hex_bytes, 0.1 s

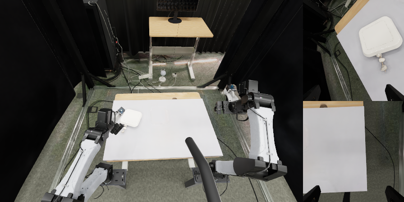R 421 591 410, 1 89 45, 100 0 0, 95. L -222 690 395, -4 69 72, 74 51 -44, 95. Camera 924, 1 79 62, 100 -2 0

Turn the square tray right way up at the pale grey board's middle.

80080080080080080000080D85484383085B8CC000
